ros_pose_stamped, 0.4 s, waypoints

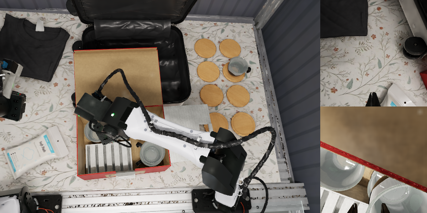R 219 49 107, 18 9 -98, 49 -87 1, 27. L 292 306 182, 54 -15 -83, -26 -97 1, 0. Camera 1 7 886, 35 -13 -93, -4 -99 12
right_pose: {position: {x: 0.2190, y: 0.0495, z: 0.1069}, orientation: {x: -0.962, y: -0.252, z: -0.098, w: 0.020}}
right_gripper: {position: 0.0270}
left_pose: {position: {x: 0.2917, y: 0.3058, z: 0.1821}, orientation: {x: 0.948, y: -0.125, z: 0.290, w: 0.041}}
left_gripper: {position: 0.0000}

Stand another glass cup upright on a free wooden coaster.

right_pose: {position: {x: 0.2200, y: 0.0476, z: 0.1040}, orientation: {x: -0.963, y: -0.251, z: -0.097, w: 0.022}}
left_pose: {position: {x: 0.2917, y: 0.3056, z: 0.1821}, orientation: {x: 0.948, y: -0.125, z: 0.291, w: 0.041}}
